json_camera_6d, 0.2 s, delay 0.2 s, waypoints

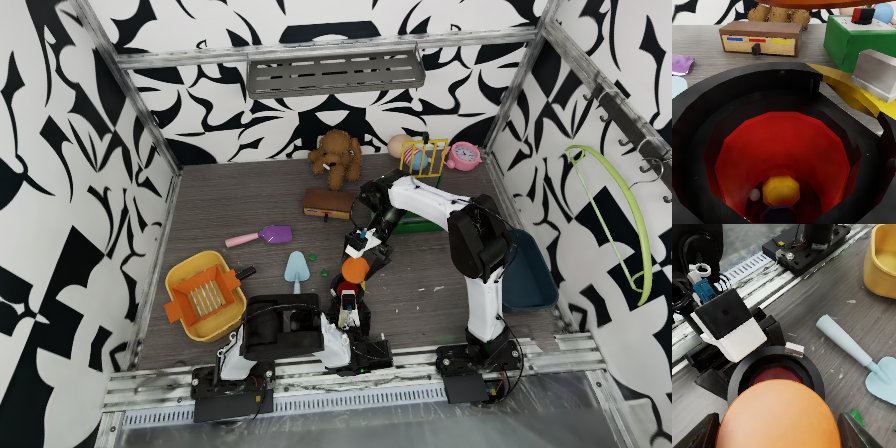R 51 109 873, -52 84 16, -76 -54 36, 69. L 32 210 945, -2 -66 76, 100 -3 -1, 62. Camera 940, -2 -56 -83
{"right": {"position": [0.051, 0.109, 0.873], "rotation": [-0.387, -0.062, -0.920, -0.764, -0.538, 0.357], "gripper": 0.069}, "left": {"position": [0.032, 0.210, 0.945], "rotation": [-0.027, -0.755, -0.655, 0.999, -0.032, -0.005], "gripper": 0.062}}

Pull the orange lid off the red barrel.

{"right": {"position": [0.050, 0.109, 0.873], "rotation": [-0.388, -0.066, -0.919, -0.761, -0.539, 0.360], "gripper": 0.058}, "left": {"position": [0.032, 0.210, 0.945], "rotation": [-0.032, -0.759, -0.650, 0.999, -0.036, -0.007], "gripper": 0.021}}
